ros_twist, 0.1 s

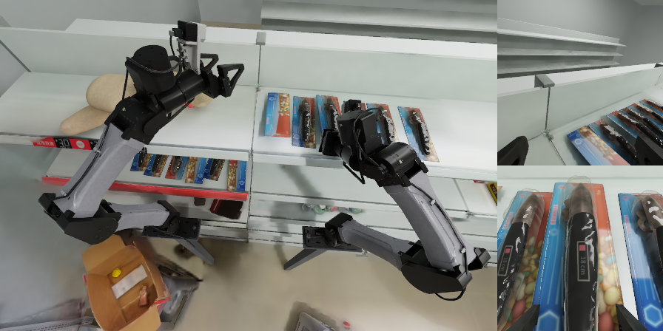R 224 -228 331, 80 1 -60, -1 -100 -3, 62. L 281 87 514, 76 -65 -1, -64 -75 20, 91. Camera -195 4 842, 51 3 -86, 7 -100 1

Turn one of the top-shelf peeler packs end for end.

right_twist: {linear: {x: -0.002, y: -0.001, z: -0.023}, angular: {x: -0.01, y: 0.04, z: -0.02}}
right_gripper: {position: 0.021}
left_twist: {linear: {x: -0.001, y: -0.003, z: -0.002}, angular: {x: 0.00, y: 0.00, z: 0.00}}
left_gripper: {position: 0.092}
